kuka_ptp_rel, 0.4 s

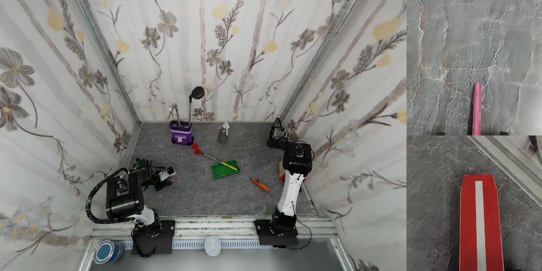R joints -11 131 87 -2 19 21, 542 -461 15, 55 -44 -71, -62 -79 0, 51. L joints 16 90 33 -25 39 79, 248 267 17, 26 -57 -78, -92 -39 -2, 36. Camera -112 73 897, 63 -2 -78, -1 -100 1

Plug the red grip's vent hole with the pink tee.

R: PTP_REL {A1 -0.15, A2 0.08, A3 -0.04, A4 0.01, A5 -0.10, A6 -0.10}
R: GRIP(48.1)
L: PTP_REL {A1 0.08, A2 -0.36, A3 -0.07, A4 0.03, A5 -0.55, A6 0.10}
L: GRIP(35.7)
